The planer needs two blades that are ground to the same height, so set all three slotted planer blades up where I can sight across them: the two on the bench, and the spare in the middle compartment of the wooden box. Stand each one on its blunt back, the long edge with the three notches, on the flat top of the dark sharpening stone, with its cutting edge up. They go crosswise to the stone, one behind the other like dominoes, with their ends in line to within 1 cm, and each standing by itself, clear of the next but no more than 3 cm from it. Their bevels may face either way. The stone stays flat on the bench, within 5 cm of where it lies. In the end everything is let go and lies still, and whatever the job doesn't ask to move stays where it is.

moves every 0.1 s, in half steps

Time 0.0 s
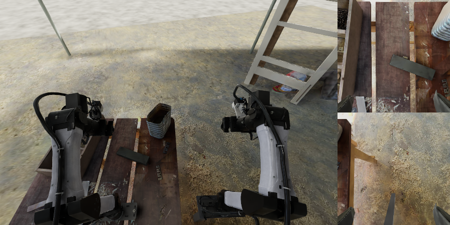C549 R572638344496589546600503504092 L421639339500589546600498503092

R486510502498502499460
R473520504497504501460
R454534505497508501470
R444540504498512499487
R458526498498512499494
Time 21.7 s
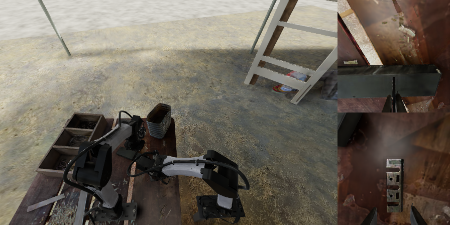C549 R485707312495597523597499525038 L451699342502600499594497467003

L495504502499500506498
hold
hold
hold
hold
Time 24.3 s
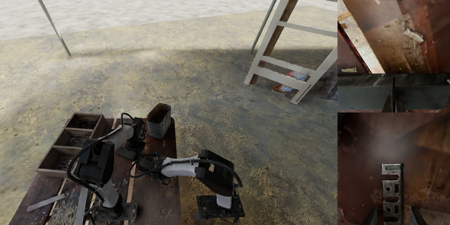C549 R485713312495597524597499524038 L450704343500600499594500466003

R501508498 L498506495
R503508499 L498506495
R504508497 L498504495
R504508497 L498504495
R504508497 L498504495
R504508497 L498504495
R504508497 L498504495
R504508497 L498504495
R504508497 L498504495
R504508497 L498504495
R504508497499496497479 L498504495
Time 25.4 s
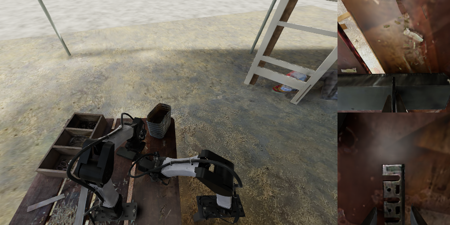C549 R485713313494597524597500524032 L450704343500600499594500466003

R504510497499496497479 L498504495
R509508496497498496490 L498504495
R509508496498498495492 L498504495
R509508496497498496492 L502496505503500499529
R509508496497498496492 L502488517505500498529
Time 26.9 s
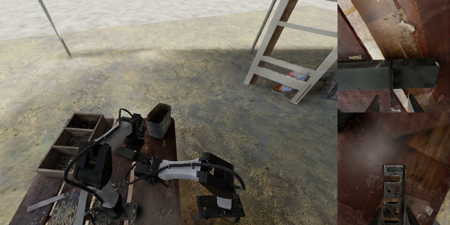C549 R488706311507593535588477542025 L450694341500600496593498463031

R462440507537460490490 L516416482515530488500
R465444506536460487490 L522434475513538484500
R465448506536460487490 L526452464509542482500
R466448505536460487490 L525468448503544481500
R466446505536460487490 L525474443500544482500
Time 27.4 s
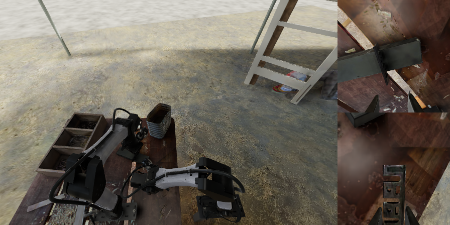C549 R487703311510584553570457557025 L452687334506600498582494444031

R467448503535460485490 L527470449501542480500
R470452500535462485490 L529468454504542480500
R473454499535462485490 L528468456504540480500
R473454499535460485490 L526468455503540481500
R476454499536460483490 L526468455505538482500
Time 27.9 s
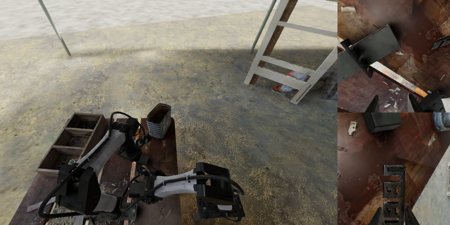C549 R486700311507572569547437562025 L455684324513599494565486425031

R477454497536460483490 L525468457506536480500
R475452496536460483490 L525468457506536480500
R475450496534460482490 L524470458503534481500
R476446494534460482490 L526472459503534481500
R475444491533460484490 L525472461503532481500
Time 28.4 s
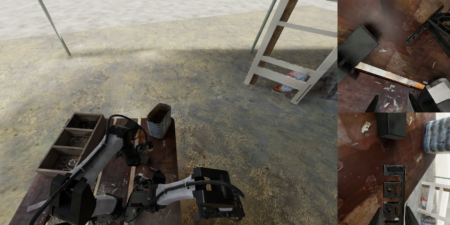C549 R484700311499559581519421558025 L457682317519598490547482413031

R473440491535460485490 L523472460505532482500
R473432488535460485490 L522472462505530482500
R473430486535460485490 L521472464504528484500
R473430483535460485490 L520474466502526483500
R474430482535460480490 L519476467502524483500
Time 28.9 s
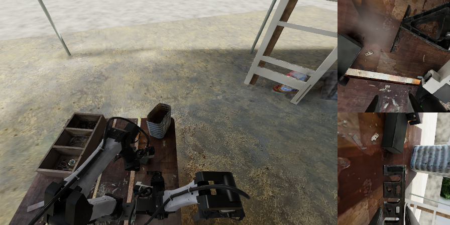C549 R481698309484545588495411545025 L459679310523596486529480407031

R474432480534462477490 L520482470503522486500
R474434477534462477490 L522488471503520486500
R475436475532466478490 L521492473502516488500
R479440475530468477490 L520492474502514488500
R480442478524474483490 L519494481502510488500
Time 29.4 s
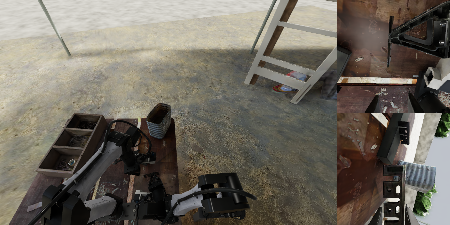C549 R478694307469533589474407525025 L461680306524595482518478404031

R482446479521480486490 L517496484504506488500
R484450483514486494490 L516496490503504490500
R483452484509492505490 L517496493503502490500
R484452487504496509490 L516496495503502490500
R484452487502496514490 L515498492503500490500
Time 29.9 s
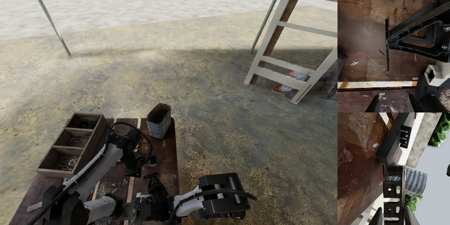C549 R478694306466530589462409517025 L462683304525595482515478404031

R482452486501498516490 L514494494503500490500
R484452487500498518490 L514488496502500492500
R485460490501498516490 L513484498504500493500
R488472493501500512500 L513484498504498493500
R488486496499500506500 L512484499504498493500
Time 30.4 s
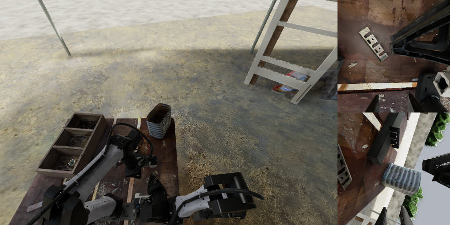C549 R477689305464528589467407516015 L462684304525595481514478404031

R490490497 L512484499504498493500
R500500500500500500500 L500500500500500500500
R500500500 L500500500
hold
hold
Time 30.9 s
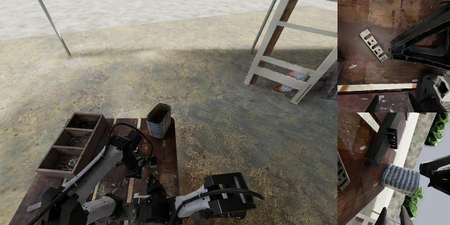C549 R476688304464527589468407515015 L463683303526595482513478403031

R501504503495500497525
R501506503489500494525
R497508505478498495512 L492494507502494501500
R492510507468498497500 L487488511503486499500
R488514510459498497500 L477476522506476501500
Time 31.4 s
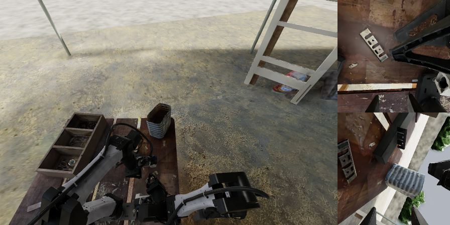C549 R477689304466538586457412522039 L462683304526595482516478404031

R488520514453500496500 L468464531509468500500
R487526511449500494500 L461448540514460498500
R486528509446500492500 L455442547518454500500
R487528507445498489500 L453440547518452500500
R488528505445498489500 L451440546517450502500
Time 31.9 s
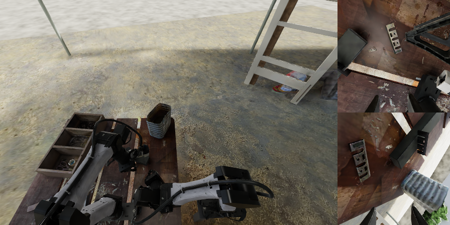C549 R477691308474563573449427545039 L455675311530595496541483411031

R489530503445498489500 L449440546515450501500
R490534502446496487500 L447440545515448501500
R491538500445496485500 L445440544514448503500
R492546498445494480500 L446440542514448503500
R493548496444494477500 L445440541514448503500
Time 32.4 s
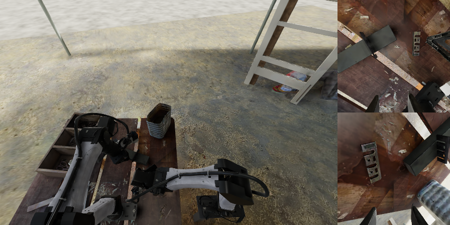C549 R477693311482584551443449565039 L446665319528595514568490428031

R493546496443492479500 L445442541514446503500
R493544496444492482500 L443444540512446502500
R493542496444494482500 L444446538511446501500
R493536492457494487500 L458462528505462503500
R493536492456494488500 L462468525505466503500
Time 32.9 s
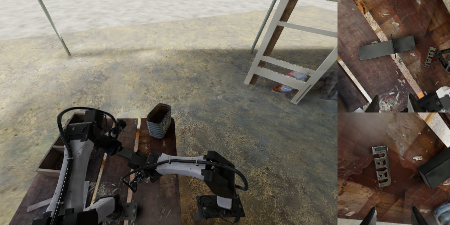C549 R476696313493596526438475575039 L438655326522593528586494450031

R497534492456494486500 L461468523505466503500
R497532496463496489500 L465472520505470503500
R496540495466496491500 L469474516505476503500
R499544493466496491500 L472480515505480503500
R501548494469498490500 L475480514504482505500
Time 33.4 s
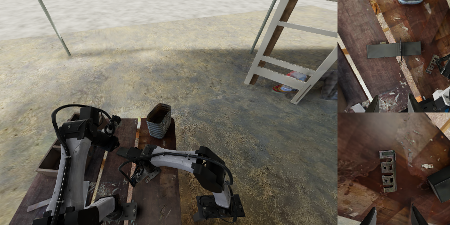C549 R475700313499599510436492576039 L434652329519593533592495462031

R503546495474498493500 L478484511503486504500
R502540492480498496500 L481486510503488504500
R502538492484500496500 L483488507503492504500
R503540495486500497500 L484488505503494504500
R505542496486502497500 L484488505504494505500
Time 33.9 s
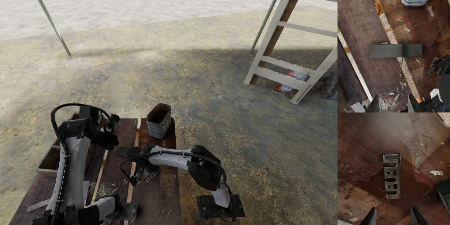C549 R475703313501600505435497576039 L434651329518593534593495465031

R505538496486502497500 L484490505503494504500
R510536494487502495500 L487492502503496504500
R512534495487502495500 L492496503
R510532494487502495500
R510532494487502495500
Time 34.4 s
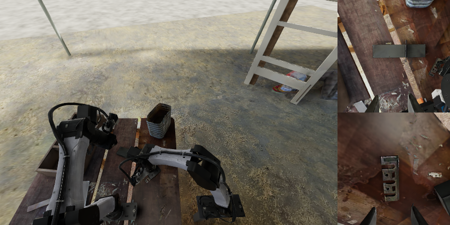C549 R475704313501600504435497576039 L432650330515592535594497467031

R512532495487502495500
R509528496491500495500
R507518495495500497500
R506510492
R506506497
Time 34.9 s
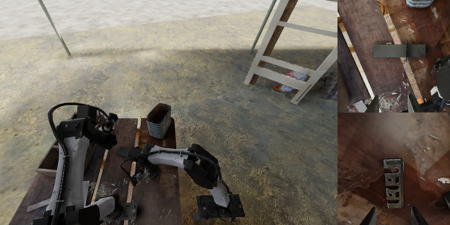C549 R476707312502600500436501576039 L432650330515592535594497467031

R503504499
hold
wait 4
R501510503500498500500
R500520504500496500500
R501522503
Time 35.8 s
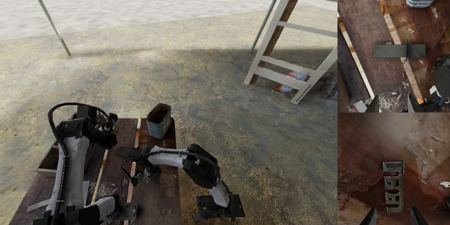C549 R476710313502600500435502576039 L432650330515592535594497467031

R504520502
R501516503500496500500
R501516503
R501510503
R502512501
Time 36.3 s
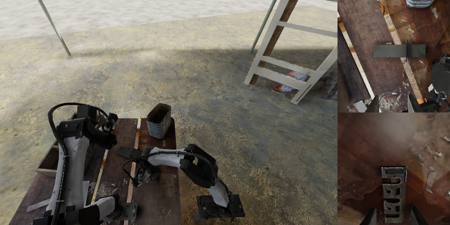C549 R476713313502600500433502575039 L432650330515592535594497467031

R499512502
R502512501
R502508501
R502508501
R502508501
R502508501
R502508501
R502508501
R502508501
R502508501
R502508501
R502508501
R502508501
R502508501
R502508501
R502510501501498498478
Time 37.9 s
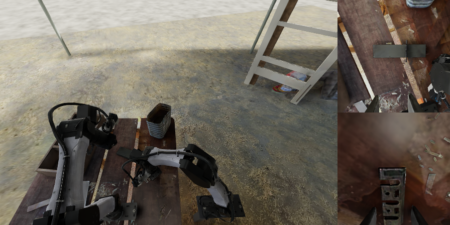C549 R475714313501600500433501575034 L432650330515592535594497467031

R502510501501500498478
R508510497499500497489
R508508497497500496492
R508508497497500496492
R508510497497500496492
R499486502500500500490 L501484498
R491464504503500504490 L504466497498500499500
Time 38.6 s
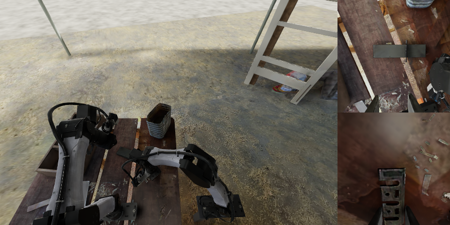C549 R475714313501600500433500574025 L432649330515592535594497467031

R488440505503498506490 L515472488490502493500
R487414507504498509490 L527490483484504487500
R476404512513492523490 L542522472474506480500
R468398515522488536490 L552538471474506477500
R477412510526482541490 L559552465471506473500
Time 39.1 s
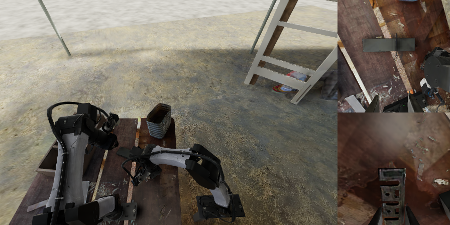C549 R475706314495600503431494572025 L436649325523594525593487466031

R494438503526478536490 L561568457465506472500
R500454500526476532490 L560566455465506472500
R497454501526476532490 L560562455467506473500
R492446503529476535490 L557556455469506473500
R490442502530476538490 L556554457471506473500
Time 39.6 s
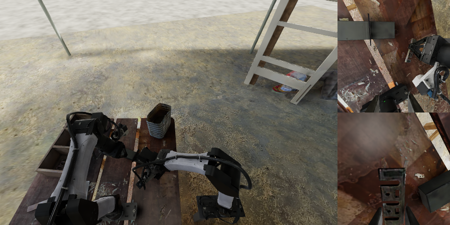C549 R474702314471594515427467560025 L445661318537593505589466468031

R491444500528476537490 L554550461475506475500
R491446500529476535490 L551548463475506478500
R489446499529476535490 L548544464475506478500
R488446496528476537490 L545542465475506478500
R488446496526474536490 L544542467476504481500
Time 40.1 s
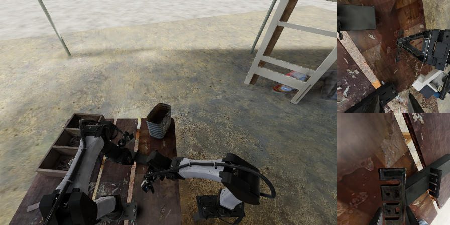C549 R473697315446580525430441540025 L452670312547588492583452470031

R489446494524474535490 L543540470478504482500
R491448495521476534490 L539536473481502485500
R491450495520480531490 L536534474482502486500
R491456495513486523490 L527524478485502490500
R493458496511488517490 L525522479484502492500
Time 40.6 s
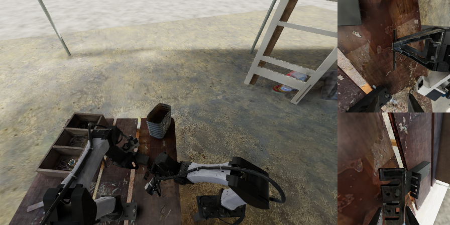C549 R472695314431568526437427525025 L457676309553584486579445472031

R491458500510490519490 L524522481486502493500
R491456500509494518490 L522522480486502493500
R494460499506496514490 L521520482488500493500
R493460501505498512490 L520518483489500494500
R490460502505498512490 L519518481489502494500
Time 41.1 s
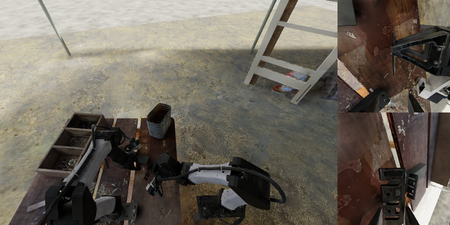C549 R472694314428565525438424521025 L459679308554582484578443473031

R492460503505498512490 L519518481490502497500
R492460503503500511490 L518518482490502497500
R492466503502500510490 L518518482490500497500
R495478502502500505490 L514514482490500497500
R495488502 L512508481491500495500
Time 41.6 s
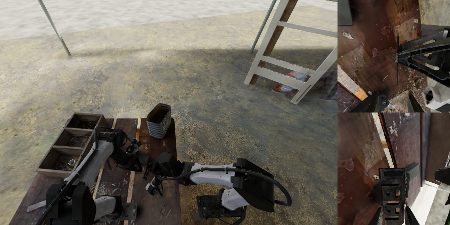C549 R472690314426562526441421519025 L461681308554582483578443474031

R495490502 L511506483493502496500
R496492503 L511506483493502496500
R496492503 L510506485493502496500
R496492503 L508506484493502496500
R496492503 L507504488495502497500
R496494503 L505502491
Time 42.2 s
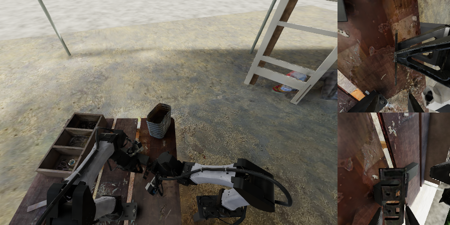C549 R471690314425561526442421519025 L462682306555581481577442475031

R496494503 L503500495
R497496501
hold
hold
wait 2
L507508499499500497500
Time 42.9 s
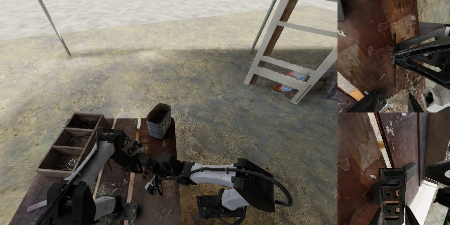C549 R471689314425561526442421519025 L462682306556581480577441475031

L513516498499500493500
L517522498498500490500
L518520496499500488500
L514512498499500493500
L513512498
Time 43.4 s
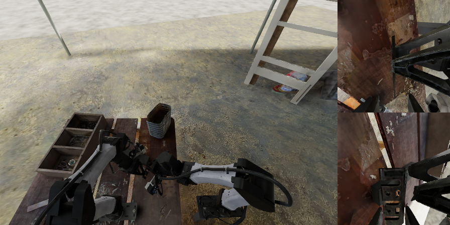C549 R471689314425561526442421519025 L465686305559578480574437474031

L513512500
L511512497
L511512497
L510512498
L510510498
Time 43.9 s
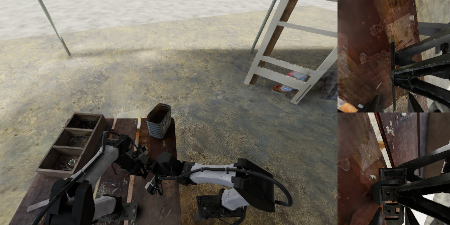C549 R471689314425561526442421519025 L467689304560578480573437474031

L506506501499498497495
L504502502501498498495
L501500503501498498491
L501498503501498498494
L501498503501500498491
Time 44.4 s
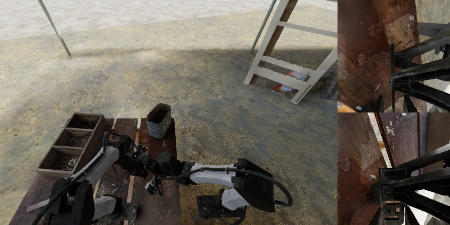C549 R471689314425561526442421519025 L468689304560577479573436475019

L501500503503500499493
L501500503502500501491
L499500502502500501494
L499498502500500500490
L499498502500500500493
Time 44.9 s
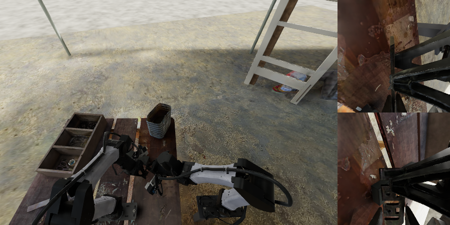C549 R471689314425561526442421519025 L468689304560577480573436475003

hold
hold
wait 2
R500500500500500500514
R500500500500500500514
R500500500500500500509
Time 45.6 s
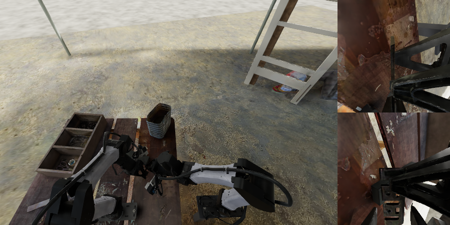C549 R471689314425561526442421519037 L468689304560577480573436475003

hold
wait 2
R509494500
R518488500
R535478502
R548474503
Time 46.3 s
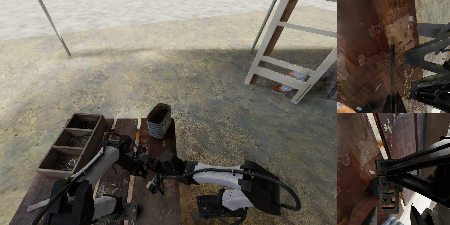C549 R474685315425560528443420520037 L468689304560577480573436475003

R549478501 L497500510503500506498
R544490494 L492500516505500512498
R531512492497494496500 L482504526507500522498
R520524488497494494500 L474508532507500529498
R515534488495494493500 L468510540509498539498
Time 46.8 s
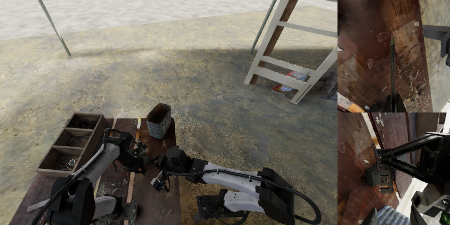C549 R479678316423557529446418519037 L466689309554582483577443471003

R515536488496494491500 L462512546511498544498
R515536488496494491500 L457512552512498549498
R515536490496494491500 L452514556513496552498
R512528490497496494500 L450512557515496553498
R505518494 L447512558515496553498
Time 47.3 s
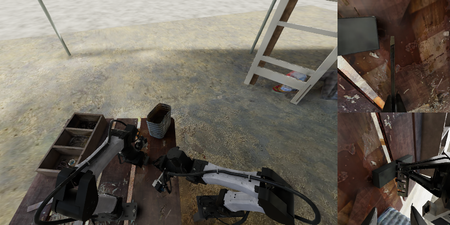C549 R480681315424560527443420519037 L461690319530595489588468466003

R502510496 L447512558515496553498
R500504500 L450512557515496553498
L459508539513494541498
L466518530511494531498
L473526522510494523498
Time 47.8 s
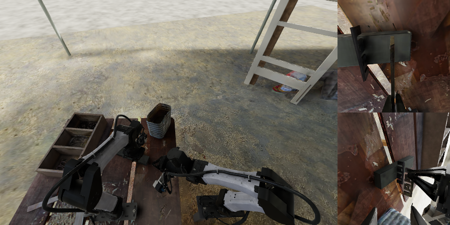C549 R480682314424560526443420519037 L455692328509600497593491464003

L478534516505496521498
L478536502501496519498
L479532493498496517498
L481530488497496514498
L484532487496496512498
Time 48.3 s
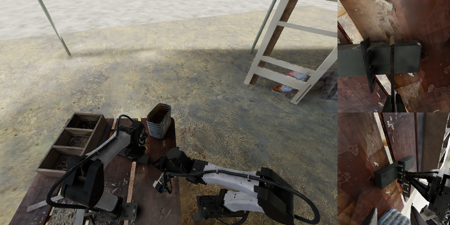C549 R480682314425561526442420519037 L454695331505600500593496463003

L485534485494496511498
L486536484494496511498
L485532485497496510498
L485526485497496510498
L485520485495496509498
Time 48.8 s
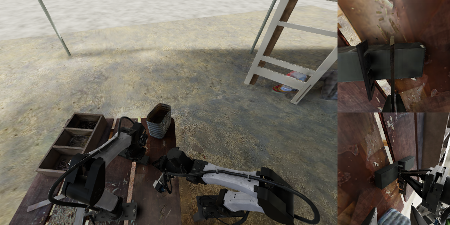C549 R480682314425561526442420519037 L454698331504600500593496463003

L485518485495496509498
L487516486495496509498
L487516486497496510498
L487516486497496510498
L488512489498496508498
L492508494
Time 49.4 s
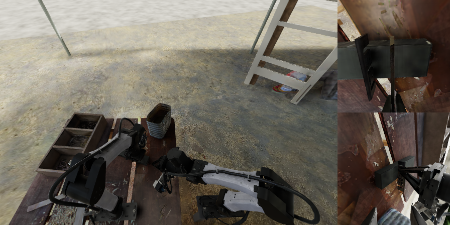C549 R480682314425561526442420519037 L453700329501600499593499464003

L496504498
hold
hold
hold
L500508500
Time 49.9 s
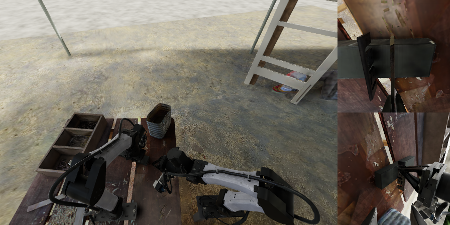C549 R480682314425561526442420519037 L452700329500600499594500465003

L500514500498498499498
L500516500
L500516500
L500516500499496497498
L500510500
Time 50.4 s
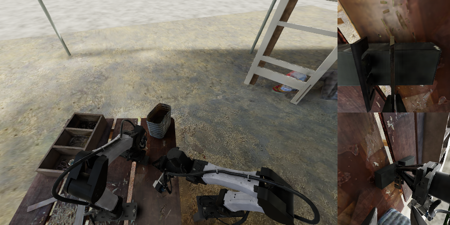C549 R480682314425561526442420519037 L452703329500600499594500466003

L499510497
L500512500
L500510500
L498504499
L498504499
L498504499
hold
hold
L501504498
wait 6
L503492508503500499517
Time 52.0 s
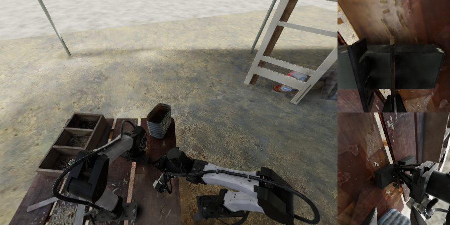C549 R480682314425561526442420519037 L452705330500600499594500466005

L505482516508500497517
L505482516508500497512
L505478516508500497500
L503470515508500497500
L503460515508500497500
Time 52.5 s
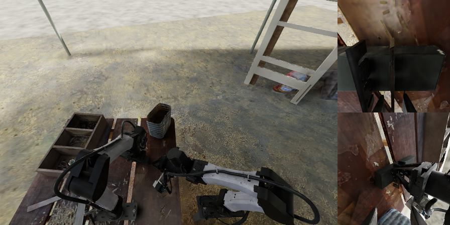C549 R480682314425561526442420519037 L452705330500600499594500466019

L505448516508500497500
L506436519511500497500
L507420522514500496500
L505404521514500496500
L487394529514488496500
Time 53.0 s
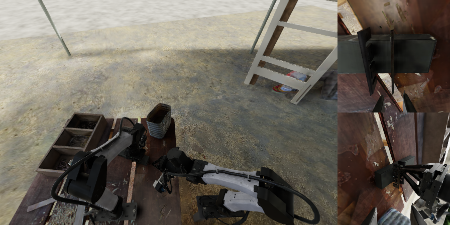C549 R480682314425561526442420519037 L452697328498600495594500467019

L468392535514476494500
L446404537514464496521
L436416536514458496521
L431424536513454498510
L430430534511454497500
